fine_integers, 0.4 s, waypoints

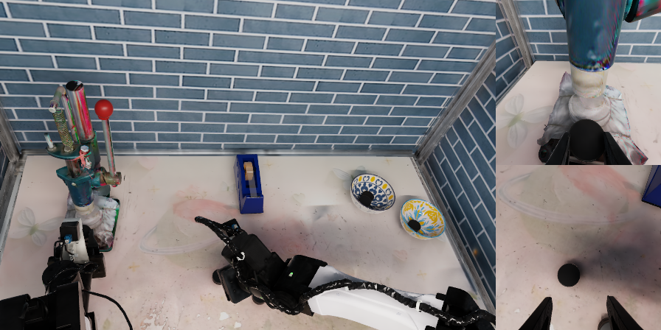R 362 59 76, 53 22 -82, 40 -91 2, 54. L 465 378 64, 98 4 -21, 4 -100 0, 33. Camera 3 194 888, 61 -19 -77, -12 -98 14
36240,5864,7624,-28340,-6055,-9011,5393,46486,37758,6447,-24298,-557,-19535,3303

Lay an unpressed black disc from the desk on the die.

36397,7230,6540,-28874,-7921,-5485,5404,46484,37758,6445,-24299,-557,-19535,1984
